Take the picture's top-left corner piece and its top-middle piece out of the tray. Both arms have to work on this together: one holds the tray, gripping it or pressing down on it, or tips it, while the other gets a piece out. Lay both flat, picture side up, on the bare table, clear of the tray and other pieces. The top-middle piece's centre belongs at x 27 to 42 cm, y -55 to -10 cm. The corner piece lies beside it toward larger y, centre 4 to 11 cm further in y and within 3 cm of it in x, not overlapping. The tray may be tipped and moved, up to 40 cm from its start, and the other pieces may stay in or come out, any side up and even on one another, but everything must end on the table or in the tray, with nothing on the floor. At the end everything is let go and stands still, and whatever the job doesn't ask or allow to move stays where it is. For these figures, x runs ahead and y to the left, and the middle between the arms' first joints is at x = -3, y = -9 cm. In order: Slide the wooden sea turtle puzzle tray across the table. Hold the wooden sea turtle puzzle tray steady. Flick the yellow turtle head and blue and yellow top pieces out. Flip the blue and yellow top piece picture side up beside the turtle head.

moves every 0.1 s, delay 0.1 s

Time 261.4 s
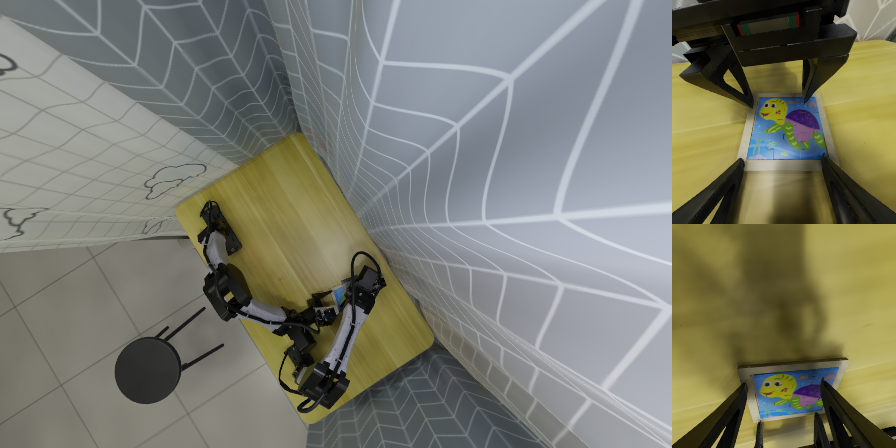C588 R512766196502599486539487409071 L496766185579553533537502407077

R495525473489501502491 L472560503501508524500
R494526471489501502491 L472560503501508524500
R495525470488501502495 L472560503501508524500
R495525469487501501500 L472560503501508524500
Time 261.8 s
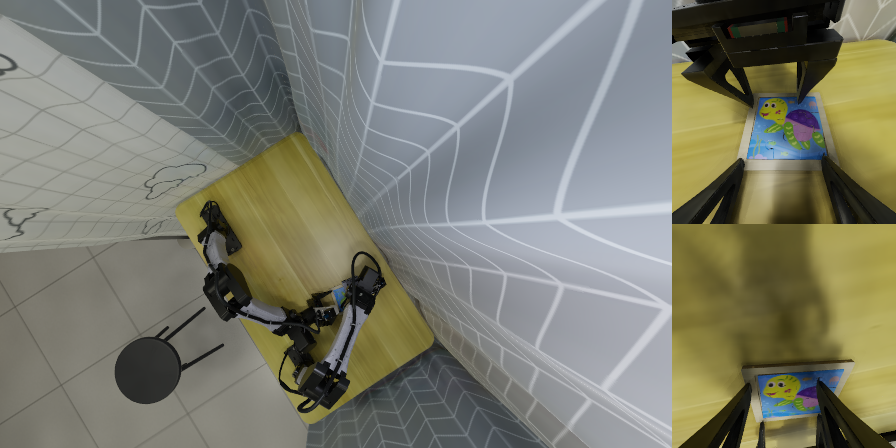C588 R512766197501599488540489409063 L496766185579553532537502407077

R496524469487501501500 L472560503501508524500
R495525469487501501500 L472560503501508524500
R496525469487501501500 L472560503501508524500
R495525469487501501500 L472560503501508524500
R495525469487501501500 L472560503501508524500
R495525469487501501500 L472560503501508524500
R496525467486501501500 L472560503501508523500
R496526466486501502500 L472560503501508523500
R496527465486501502494 L472560503501508523500
R496528464486501502494 L473560503501508523500
R497527463485501501494 L472560503501508523500
R498526462485501501500 L472560503501508524500
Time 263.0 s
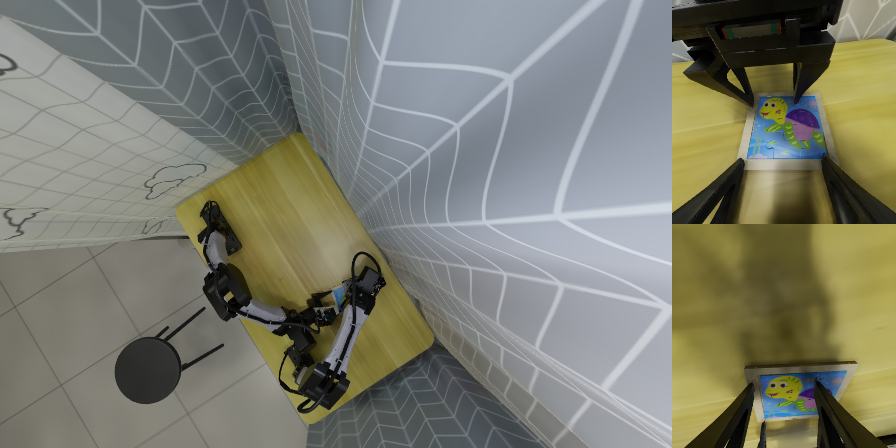C588 R512766198500599490540491409057 L496766185578553532537502407077

R499526461485501501495 L473560503501508523500
R500526460484501500500 L473560503501508523500
R500526458484501500500 L473560503501508523500
R501525457484501499500 L473560503501508523500
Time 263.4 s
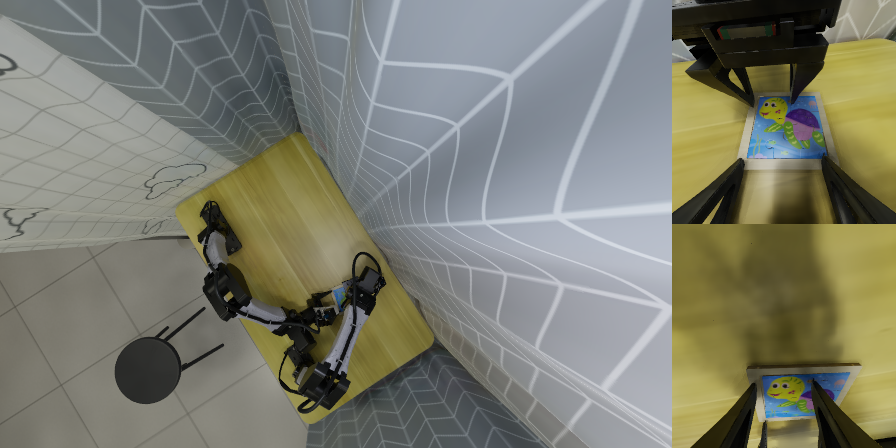C588 R512766198499600491540493409053 L496766185578553532537502407077

R501525456483501499494 L473560503501508523500
R501525456483501499494 L473560503501508523500
R502525454482502499494 L473560503501508523500
R502525453482502498500 L473560503501508523500
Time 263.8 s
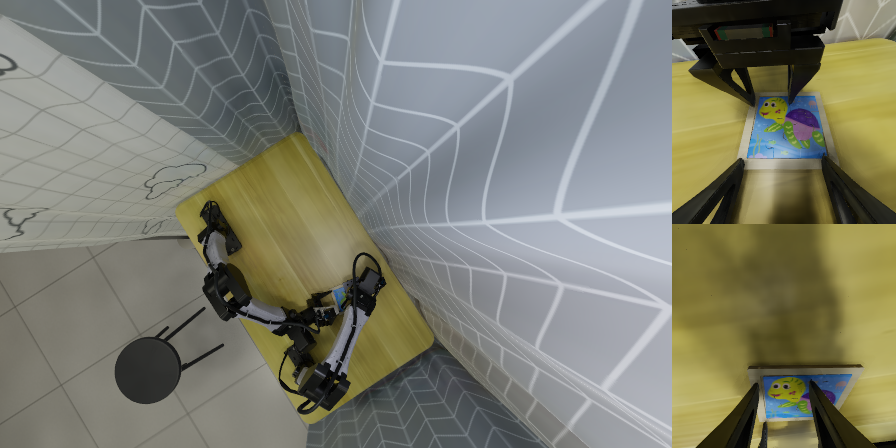C588 R512767198498600493541494409047 L496766185578553532537502407077

R502525453482502498500 L473560503501508523500
R502525454481501498500 L473560503501508523500
R502525454481501498500 L473560503501508523500
R502525455481501498500 L473560503501508523500
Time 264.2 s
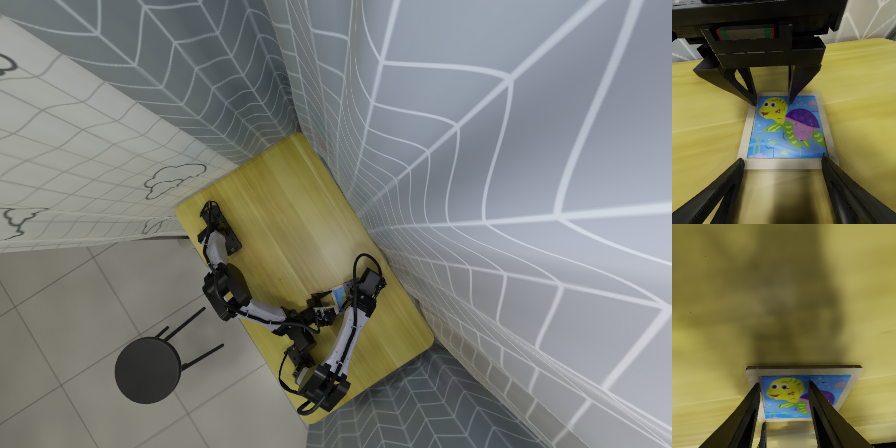C588 R512767198498600493540495409045 L496766185578553532537502407077

R501525455481501498500 L473560503501508523500
R501524455481501498500 L473560503501508523500
R501524455481501498500 L473560503501508523500
R501525455481501498500 L473560503501508523500
R502524454482501498500 L474559502500507522500
R503523452482501498500 L474558501498507522500
R503522452482501498500 L474558501498507522500
R503521451482501498500 L474559501499507522500
R503521451482501499500 L474559501499507522500
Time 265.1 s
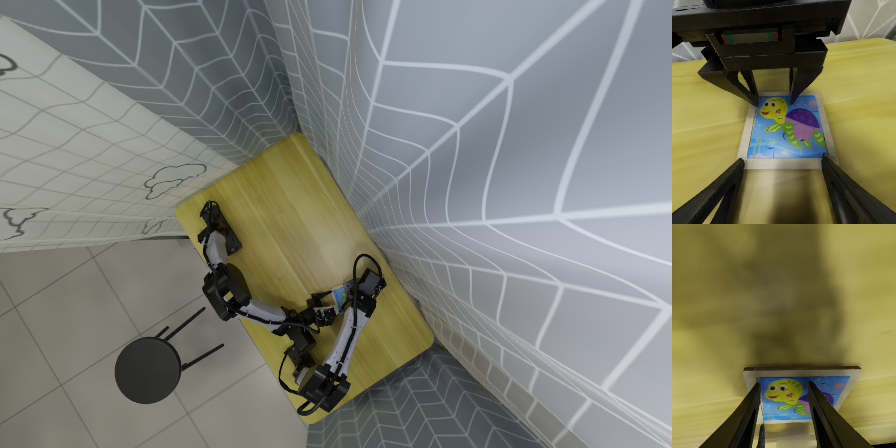C588 R512767197499600493540494409045 L496766185578553532537502407077

R503521451482501499500 L474559501499507522500
R503521451482501499500 L474559501499507522500
R503521451482501498500 L474559501499507522500
R503521451482501498500 L474559501499507522500
R503521451482501498500 L474559501499507522500
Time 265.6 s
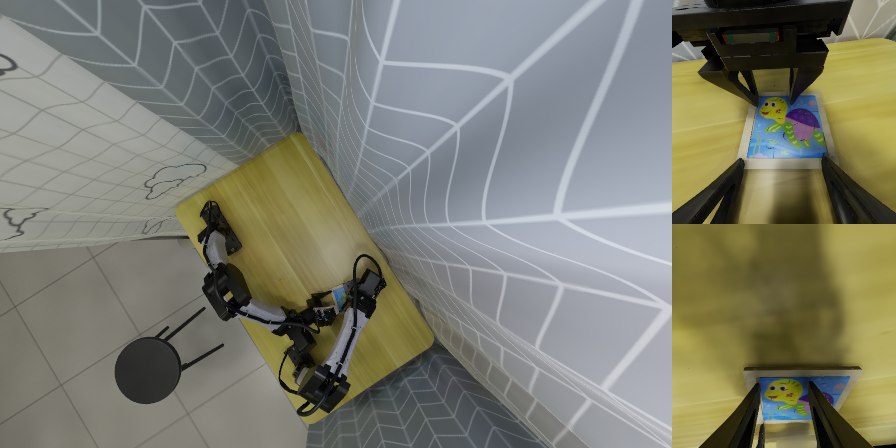C588 R512767197499600494540495409045 L496766185578553532537502407077

R503521452481501499500 L474559501499507522500
R503522451481502499500 L474559501499507522500
R502516466485502496500 L474559501499507522500
R501512478488503494500 L474559501499507522500
R501509486491504493500 L474559501499507522500
R500507492492504493500 L474559501499507522500
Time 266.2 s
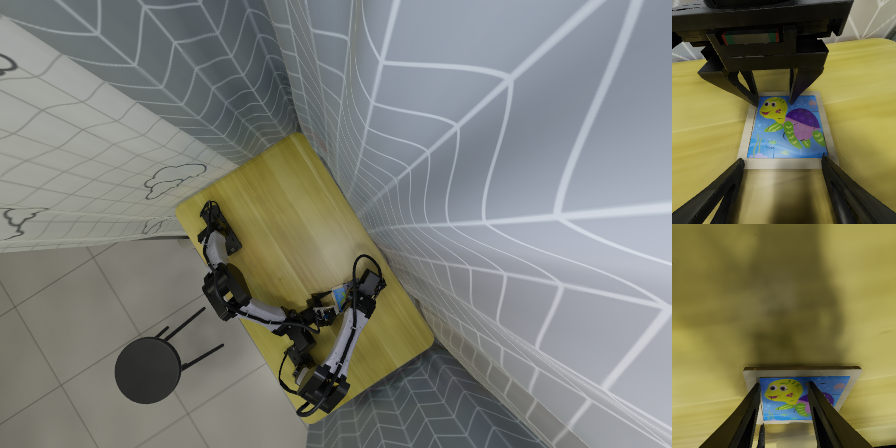C588 R512767197500600494540494409045 L496766185578553532537502407077

R500506492493503494500 L474559501499507522500
R500505491494503495500 L474559501499507522500
R501503491495502496500 L474559501499507522500
R501502490495502496500 L474559501499507522500
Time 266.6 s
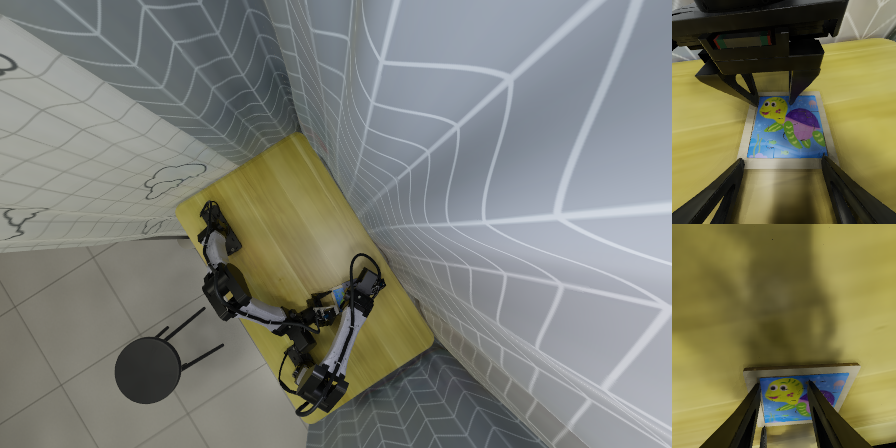C588 R512767198503600492538492408045 L496766185578553532537502407077

R501502489495501496500 L474559501499507522500
R503501487495501497500 L474559501499507522500
R505500486495501497500 L474559501499507522500
R505496486495501496500 L474559501499507522500
R505492486495501496500 L474559501499507522500
R505489487495501496500 L474559501499507522500
R505486487495501496500 L474559501499507522500
R505486487496501496500 L474559501499507522500
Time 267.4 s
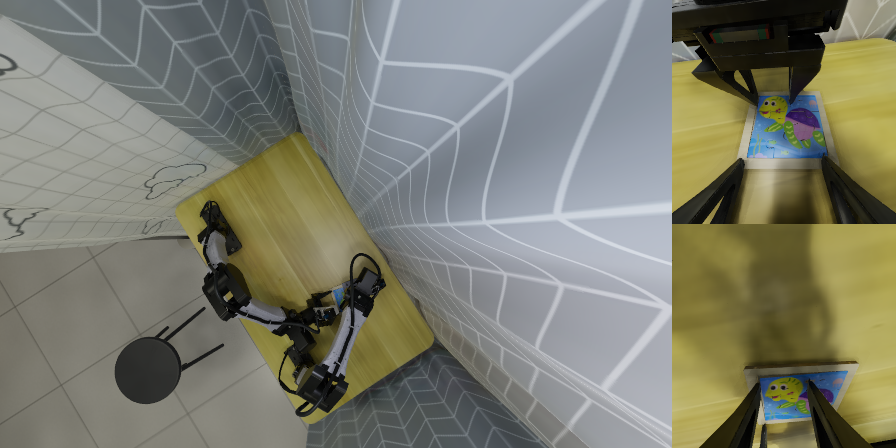C588 R512766197502600491538491408045 L496766185578553532537502407077

R505487487496501496500 L474559501499507522500
R505489487496501496500 L474559501499507522500
R505490487497501496500 L474559501499507522500
R505491487497501495500 L474559501499507522500
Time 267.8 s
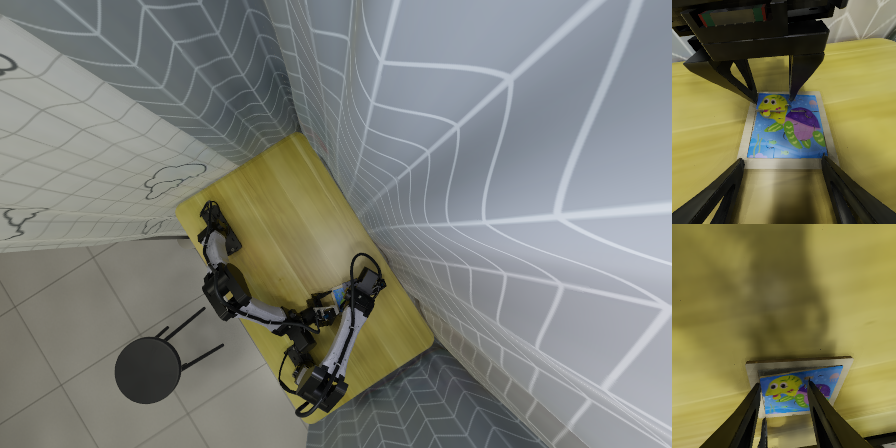C588 R512765197502600491538491408045 L496766185578554532537502407077

R505491487497501495500 L474559501499507522500
R505491487497501496500 L474559501499507522500
R505494488496501496500 L474559501499507522500
R504500489496501497500 L474559501499507522500
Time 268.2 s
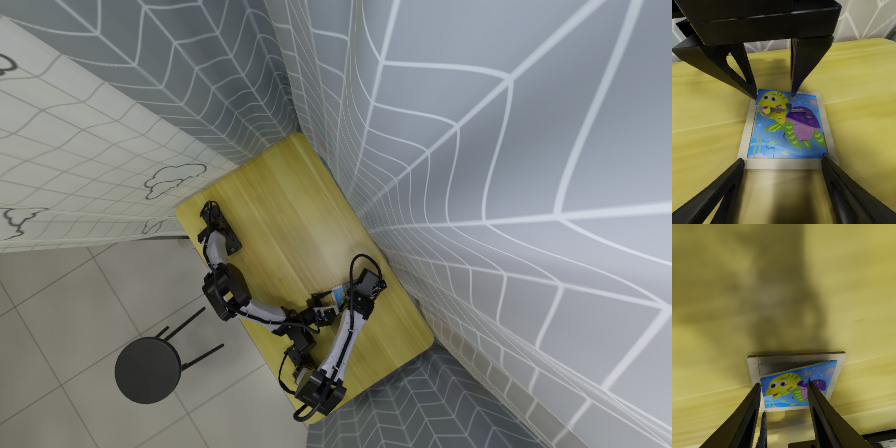C588 R512762197503600491538491408045 L496766185578553532537501407077

R504503490496501498500 L474559501499507522500
R503503490496501498500 L474559501499507522500
R503503490496501498500 L474559501499507522500
R505507491495501499500 L474559501499507522500
R507511491495501499500 L474559501499507522500
R510512492494501499500 L474559501499507522500
R513513492494501500500 L474559501499507522500
R516515494493501500500 L474559501499507522500
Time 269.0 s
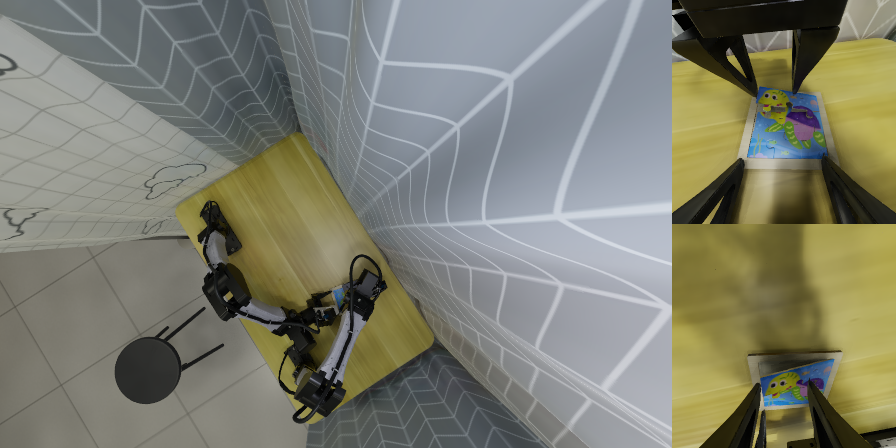C588 R513762197504600491537490408045 L496766185578554532537501407077

R518515494493501500500 L474559501499507522500
R513516497494500500500 L474559502499506522500
R509517495494499501500 L474559502499506522500
R505520493493499502500 L474559502499506522500
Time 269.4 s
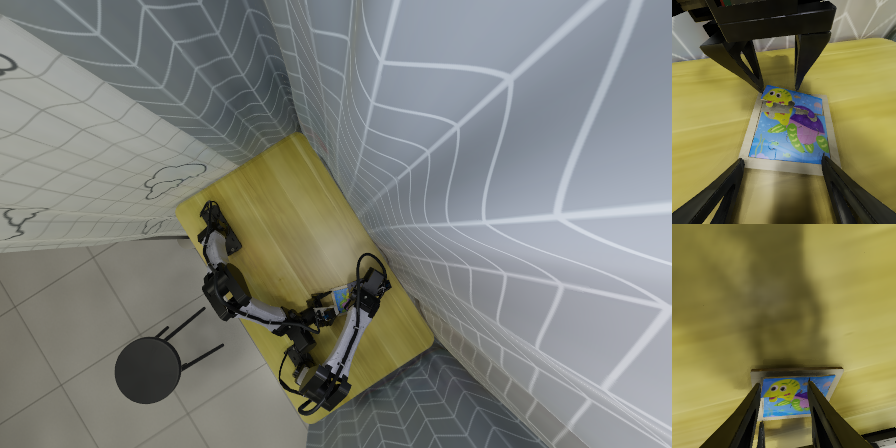C588 R516764197503599488536488407045 L496766185578554531536501407077

R503523491492499503500 L474559502499506522500
R502521491492499503511 L474559503499506522500
R500518493494499502512 L474560503499506522500
R500518494495499502524 L475559503499506522500
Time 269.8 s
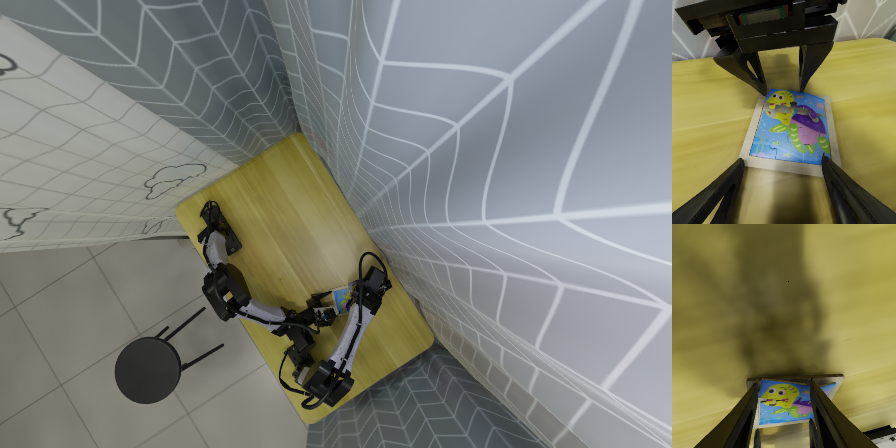C588 R517766195502599484536484408052 L496766185578554531536501407077

R498519497496499502519 L475559503499506522500
R496520499497500503509 L475559503500507522500
R495520503498500504500 L475559503500507522500
R495521503498500504500 L475559503499507522500
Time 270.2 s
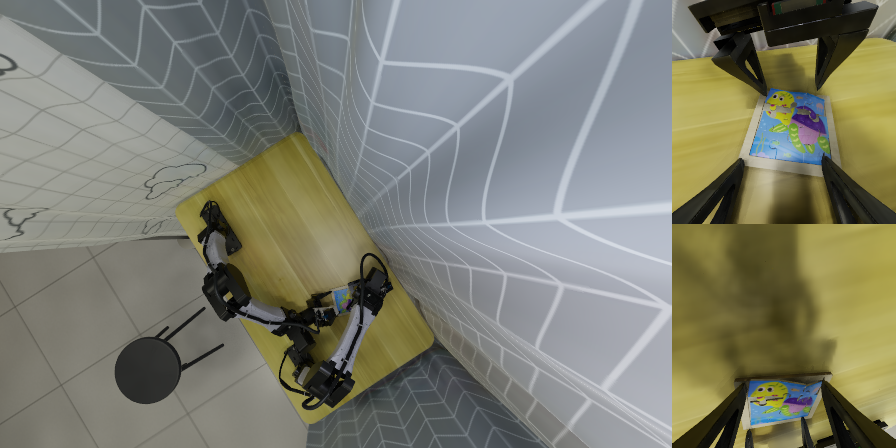C588 R518765193503598481536481409073 L496766185578554531536501407077

R495521503499500504500 L475558502500507522500
R495521503499500504517 L475558502500507522500
R494521503498500504517 L475558502499507522500
R493521506499500504509 L475559503500507522500
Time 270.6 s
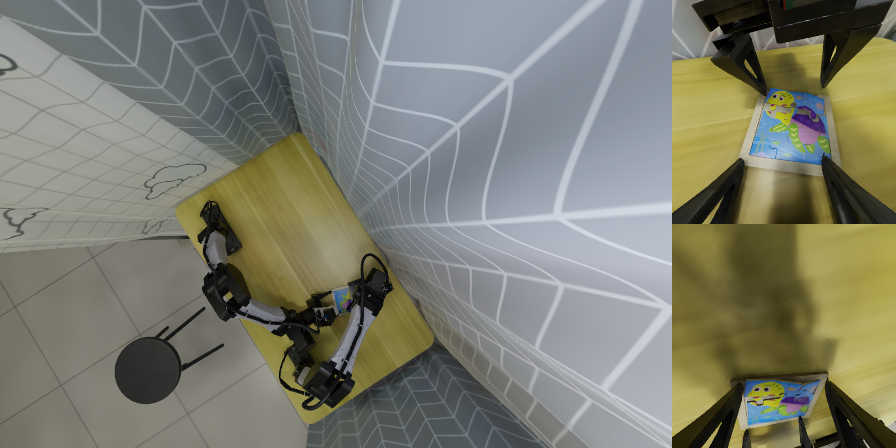C588 R519765191504598479536479409085 L496766185578554531536501407077

R492522509501500504500 L475558503500506522500
R492522509501500504500 L475558503500506522500
R492523509501500505500 L475559503500507522500
R497502518507500500500 L474560504500507522500
R502482528514500496500 L475559504500507522500
R502479528513500496500 L475558503500507522500
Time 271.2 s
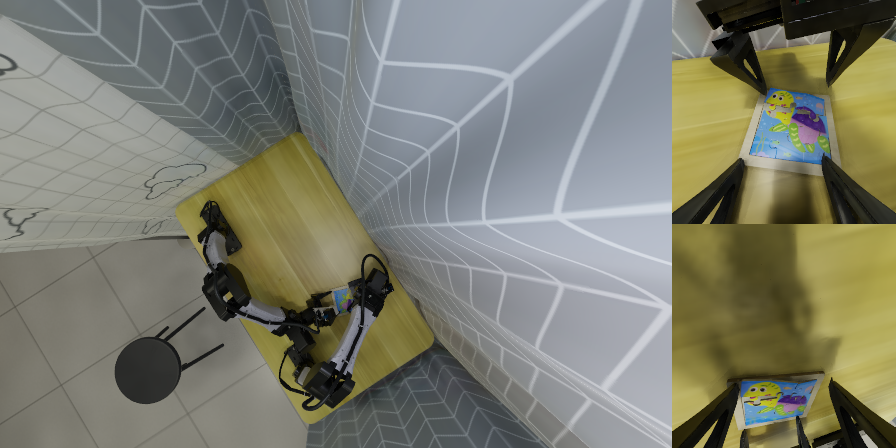C588 R519765192505598480536479409089 L496766185578554531536501407077

R499477523511500498500 L475558503500507522500
R490485517507491501500 L475558502500507522500
R482493510504484504500 L475558502500507522500
R483497509503484505500 L476558503500507522500
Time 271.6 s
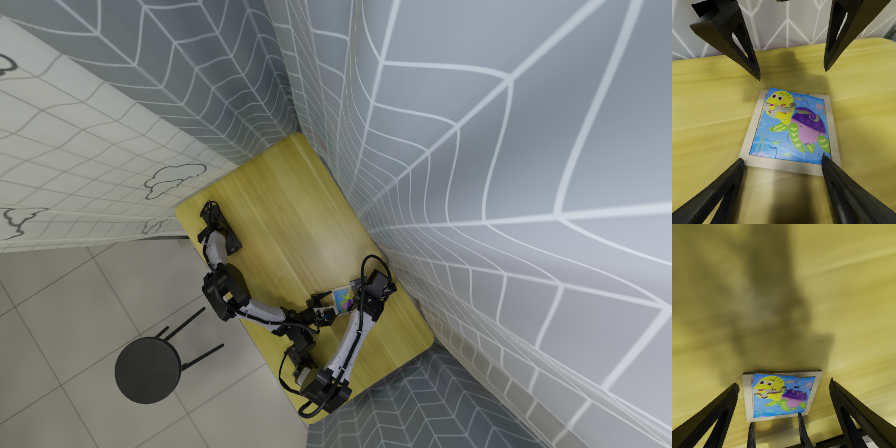C588 R521760194510598485537483409089 L496766185578554531536501407077

R481501513504480504500 L475559503500506522500
R481504517505476504500 L475559503500507522500
R482503516504459506471 L475559503500507522500
R486501515502445508471 L475559503500507522500
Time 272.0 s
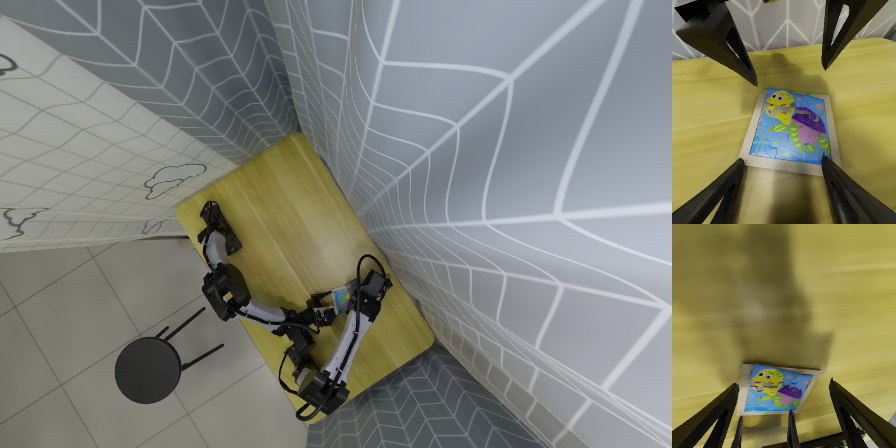C588 R519760194511598486554482417083 L496766185578554531536501407077

R488501513500434509485 L475558503500507522500
R488501514500429509500 L475558503500507522500
R488501514499426510500 L476558503500507522500
R487501514499425510500 L475558502500507522500
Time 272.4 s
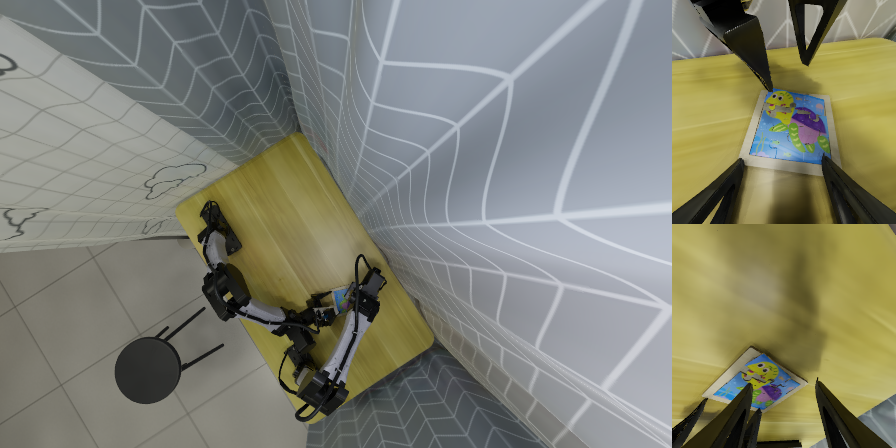C588 R518760193511599488591485461061 L496766185578554531536501407077

R487505514504444508483 L475559502500507522500
R487508514508464506483 L475559503500507522500
R486509512510480506492 L475559503500507522500
R485509512511488506500 L475558503500507522500
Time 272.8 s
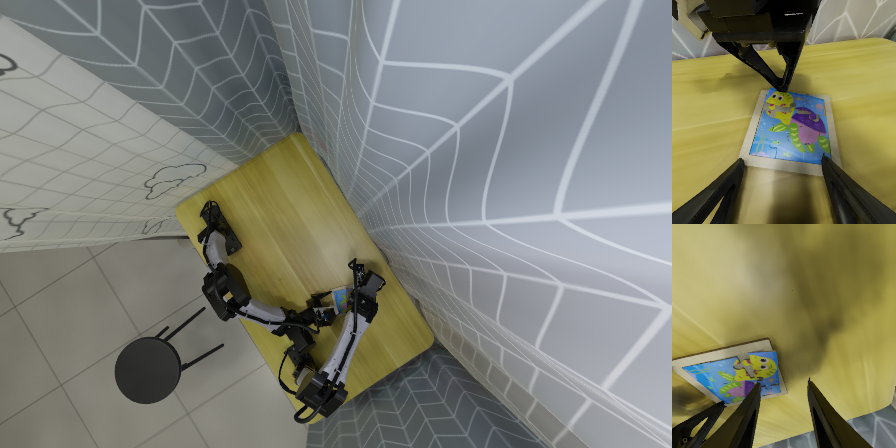C588 R518761192513599492599488509045 L496766185578554531536501407077

R485509513510492506500 L475558503500507522500
R485509512508495507500 L475559503500507522500
R486508512507496507500 L475558502500507522500
R486506513507497507500 L476558503500507522500
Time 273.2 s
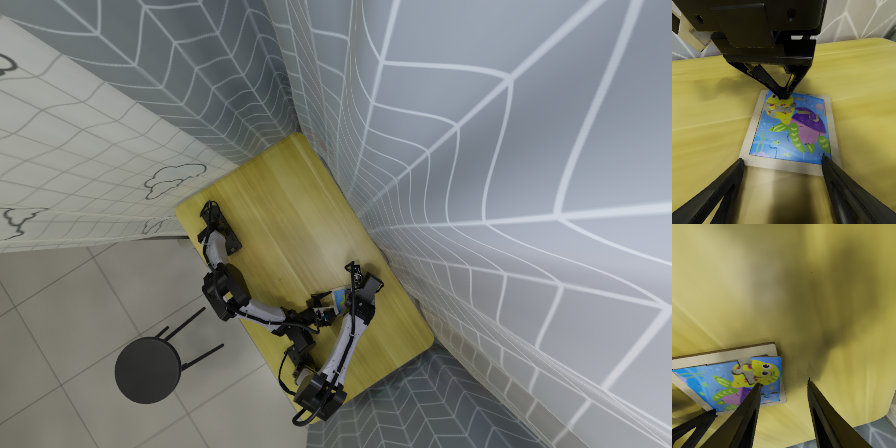C588 R517764192514599496598487516045 L496766185578554531536501407077

R487504512507498507500 L476558503500507522500
R487504513507498507500 L475559503500507522500
R487504513507498507500 L475558502500507522500
R487503513507498507500 L475558502500507522500
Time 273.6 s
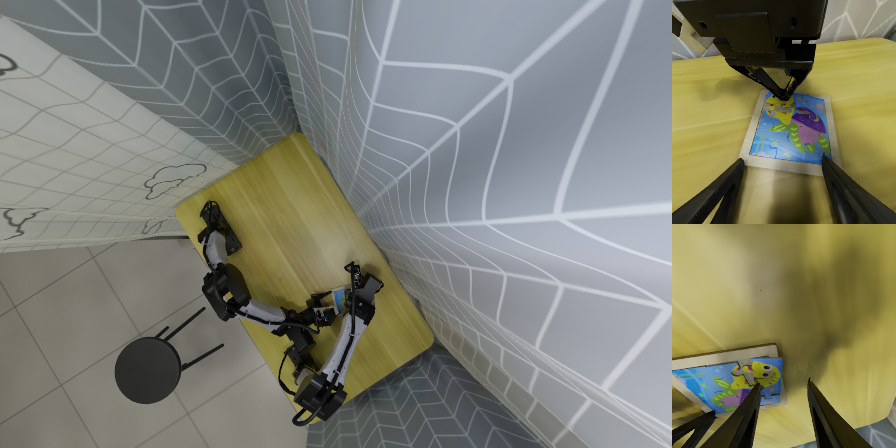C588 R517764192513599496598487516045 L496766185578554531536501407077

R487503510505498506500 L475558503500507522500
R490502508504498505500 L475559503500507522500
R492501506503499504500 L476558503500507522500
R495500504502499502500 L475558503500507522500
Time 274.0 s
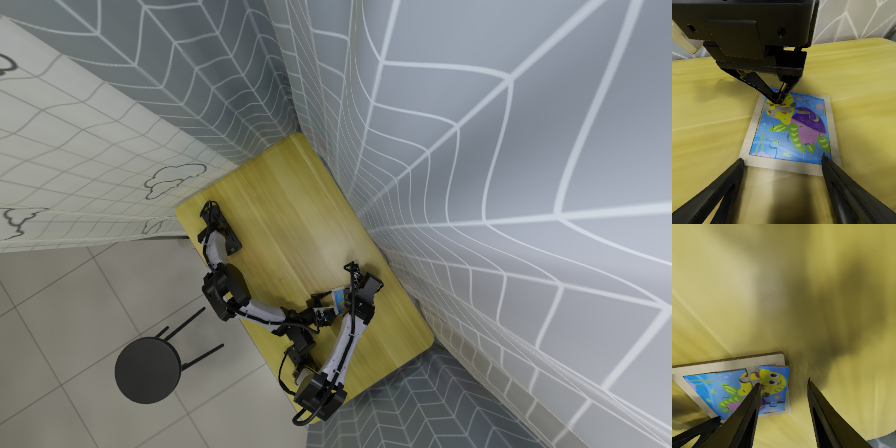C588 R515765194509600501598491516045 L496766185578554531536501407077

R497500503 L475558502500507522500
L475558502500507522500
L476558503500507522500
L475559503500507522500
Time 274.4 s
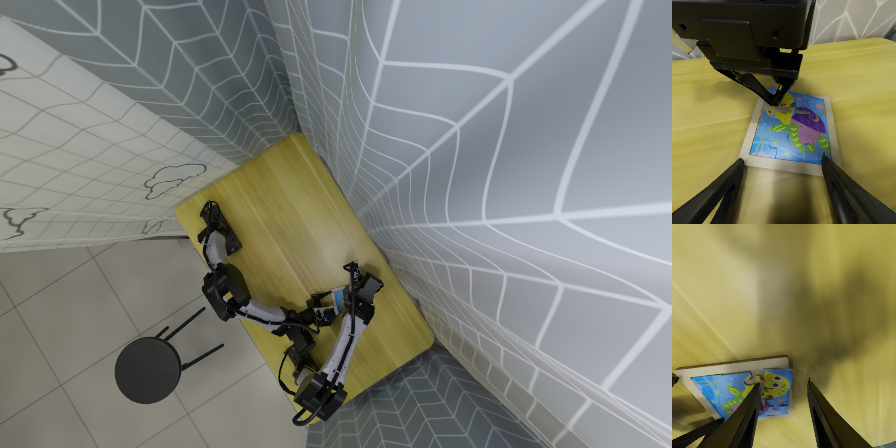C588 R515765195507600502598492516045 L496766185578554531536501407077

R500495495501504499500 L475559503500507522500
R500490489502509498500 L475558502500507522500
R500493490501509499500 L475558503500507522500
R501499494500507499500 L475559503500507522500
R501507495499505500500 L476558503500507522500
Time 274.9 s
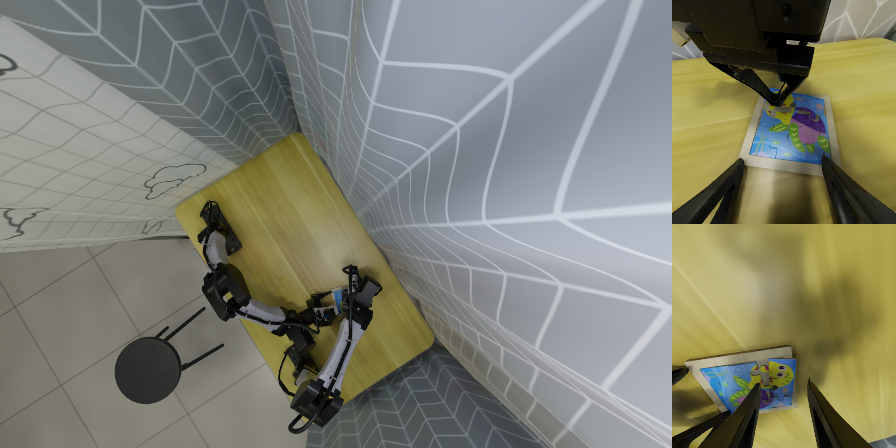C588 R513763193508600503599491513045 L496766185578554531536501407077

R501510494498504501500 L475558502500507522500
R501508495498504501500 L475558502500507522500
R502506496498504501500 L475558503500507522500
R502506496498503501500 L475559503500507522500
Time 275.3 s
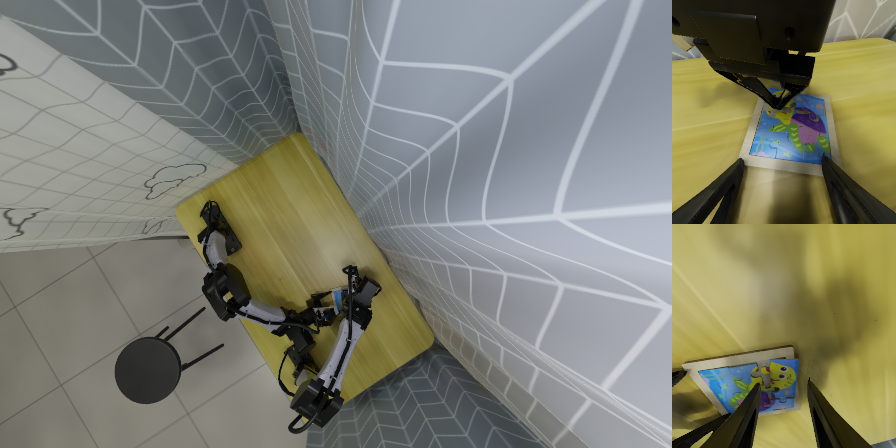C588 R513764193508600503599491512045 L496766185578554531536501407077

R502506496498503501500 L475559503500507522500
R502506496498503501500 L476558503500507522500
R502506496498503501500 L476558503500507522500
R502506496498503501500 L475558502500507522500
R502506497498503500500 L475558502500507522500
R501504497 L475559502500507522500
R501502498 L475559503500507522500
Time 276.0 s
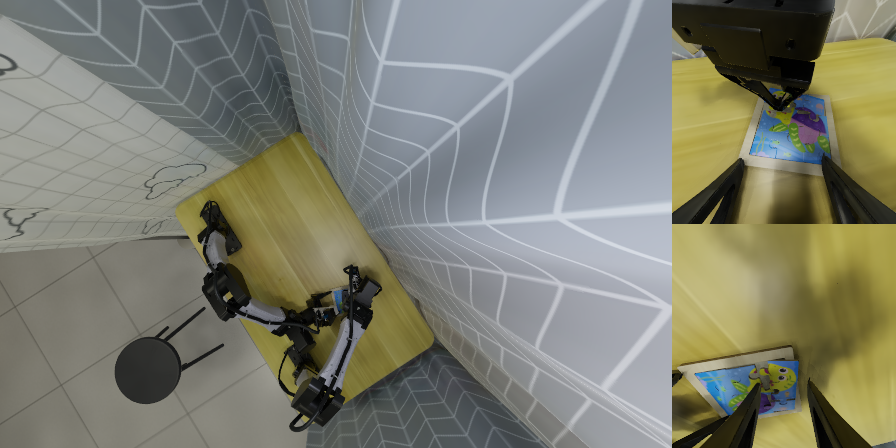C588 R513765192508600502599492510045 L496766185578554531536501407077

L475559503500507522500
L475559503500507522500
L476558503500507522500
R505494503500500499500 L476558503500507522500
R508487507502501499500 L475558502500507522500
R507489506 L475559502500507522500
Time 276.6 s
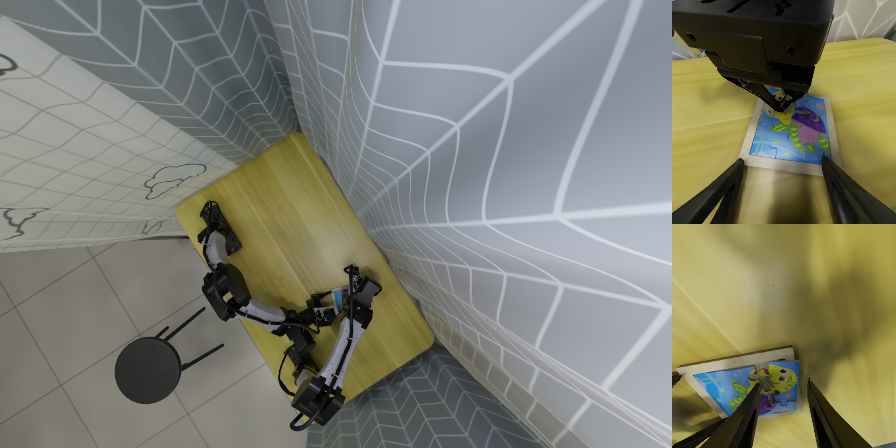C588 R513765192507600502599493509045 L496766185578554531536501407077

R506492506502500498500 L475559503500507522500
R502496503 L475559503500507522500
R501499501500500499500 L475558502500507522500
R499501500 L475558502500507522500
R499502499500500500500 L476558503500507522500
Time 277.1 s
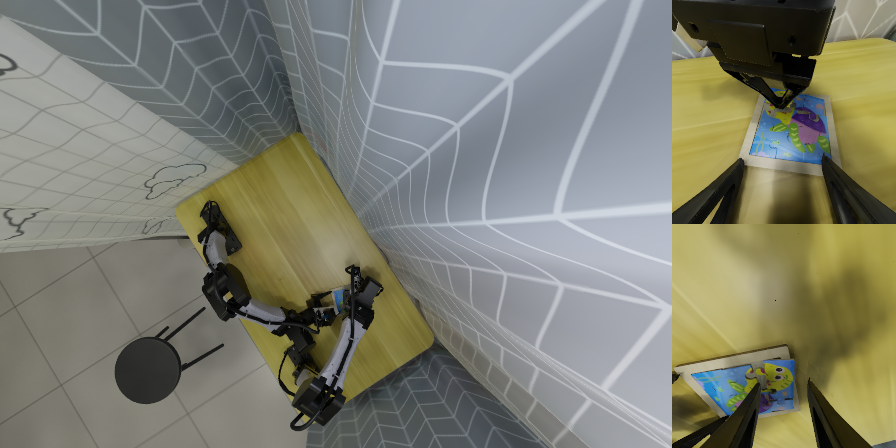C588 R514765192508600502599492508045 L496766185578554531536501407077

R499502498 L475559503500507522500
L475559503500507522500
L475558502500507522500
L476558503500507522500
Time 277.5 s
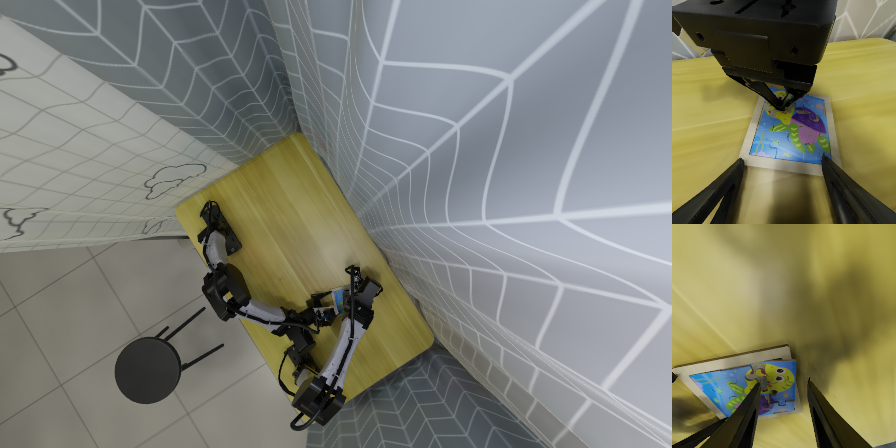C588 R514766192507600502599492508045 L496766185578554531536501407077

L476559503500507522500
L475559503500507522500
L475559502500507522500
L475558502500507522500
R499503499499499501500 L475558503500507522500
R498506499498499501500 L475559503500507522500
R498509498497499502500 L476558503500507522500
R498508498497499502500 L476558503500507522500
R498507498497499502500 L475558502500507522500
R497509497497499502500 L475558502500507522500
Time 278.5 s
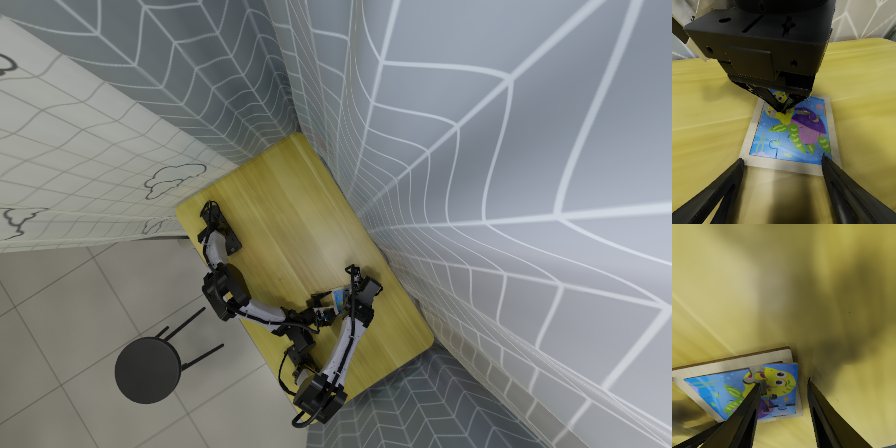C588 R514767191507600500599493508045 L496766185578554531536501407077

R497509497497499502477 L475559503500507522500
R497510496496499502477 L475559503500507522500
R498510495496499501488 L475559503500507522500
R495510495496499502494 L475558502500507522500
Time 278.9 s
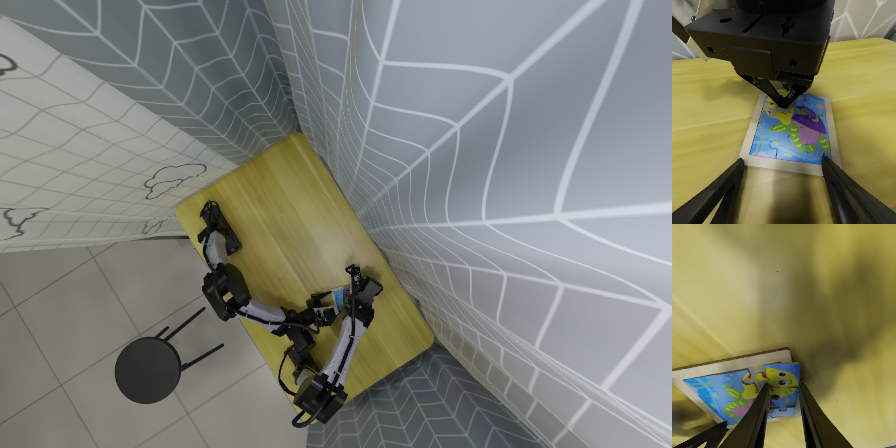C588 R514767191507600500599493507028 L496766185578554531536501407077

R495510495496499503494 L475558503500507522500
R495510495496499503494 L476558503500507522500
R495510495496499503504 L476558503500507522500
R495510495496499502500 L475558502500507522500
R495510495496499502500 L475559502500507522500
R495510495496499502500 L475559503500507522500
R495510495496499503500 L475559503500507522500
R495510495496499503500 L475558503500507522500
R499496501500499500500 L476558502500507522500
R503483507503499498500 L476558503500507522500
R507473512506499496500 L475559503500507522500
R513469507506496496500 L475559503500507522500
R518465501506492496500 L475558502500507522500
R527466490506487496500 L475559502500507522500
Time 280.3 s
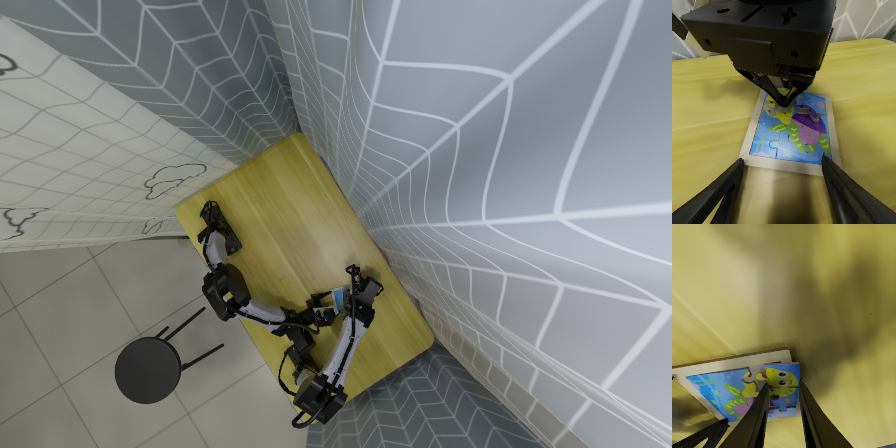C588 R515765191507600501599493508028 L496766185578554531537501407077

R532472480504483497500 L475559502500507522500
R527479481502483498500 L475559503500507522500
R526485481502480498500 L480545502500505518500
R529487483502479498500 L485531502500504513500
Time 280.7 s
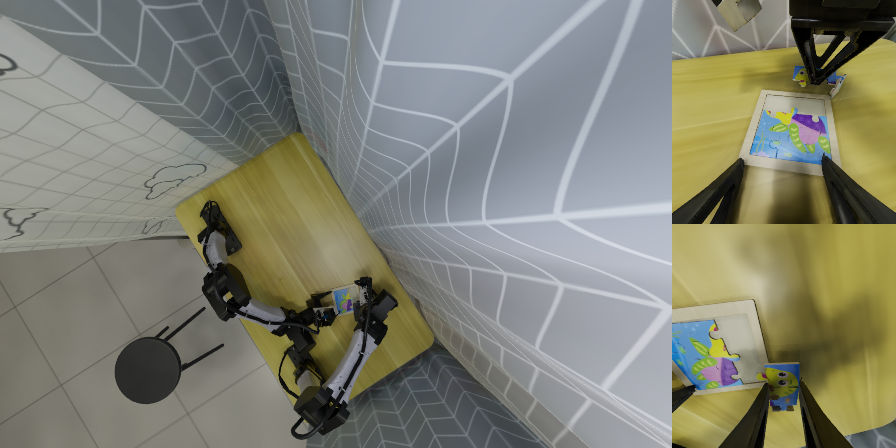C588 R524761183507600502598493517028 L496766185578554531537501407077

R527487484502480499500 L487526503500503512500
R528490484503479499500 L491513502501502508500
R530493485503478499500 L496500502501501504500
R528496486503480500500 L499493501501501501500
